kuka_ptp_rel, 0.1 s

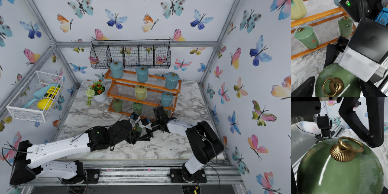R joints 29 93 43 -1 -73 -50, 198 -10 144, -29 93 -22, 96 30 1, 75. L joints -67 74 59 -30 -20 -18, 197 -6 206, 58 -49 -65, -65 -76 -1, 73. Camera -122 -59 872, 63 -1 -78, -1 -100 0

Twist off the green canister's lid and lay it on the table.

R: PTP_REL {A1 -0.03, A2 -0.21, A3 -0.01, A4 -0.16, A5 0.34, A6 -0.11}
R: GRIP(33.6)
L: PTP_REL {A1 -0.36, A2 -0.72, A3 0.57, A4 -1.18, A5 0.04, A6 0.06}
L: GRIP(31.8)
